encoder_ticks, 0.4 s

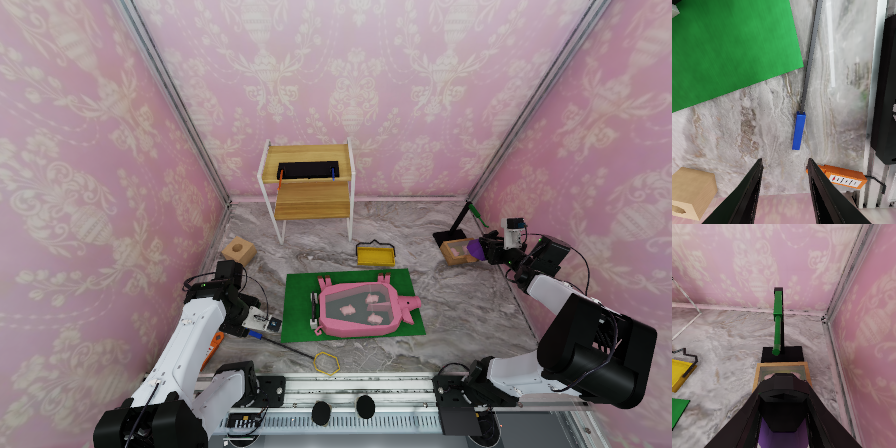R joints -32 86 44 12 -37 -18, 395 -439 169, 90 13 -41, 13 -99 -2, 40. L joints 7 62 40 -64 2 113, 162 319 85, 8 -3 -100, -96 27 -8, 47. Camera -51 64 797, 63 0 -77, 0 -100 0
1685,3031,2548,2189,1631,1848,40,2133,2757,2505,1322,2076,3331,47

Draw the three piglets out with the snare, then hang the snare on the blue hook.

1690,3036,2557,2209,1616,1852,30,2136,2770,2500,1277,2067,3329,46
